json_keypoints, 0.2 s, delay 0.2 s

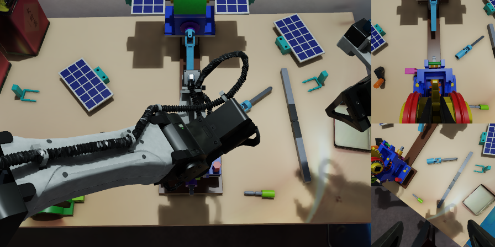R 301 -280 308, 29 37 -88, 57 -81 -16, 82. L 294 -14 219, 62 0 -79, -1 -100 0, 10. Camera 12 -7 856, 41 0 -91, -1 -100 -1
{"right": {"points": [266.2, -325.1, 414.1, 272.0, -239.2, 316.4, 329.7, -321.3, 300.4]}, "left": {"points": [220.5, -13.4, 314.0, 294.3, -28.7, 219.4, 294.6, 1.3, 219.6]}}

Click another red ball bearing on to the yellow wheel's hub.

{"right": {"points": [266.2, -325.0, 414.2, 271.9, -238.9, 316.5, 329.8, -321.1, 300.5]}, "left": {"points": [222.5, -13.6, 295.8, 304.9, -23.0, 208.5, 304.8, -3.0, 208.5]}}
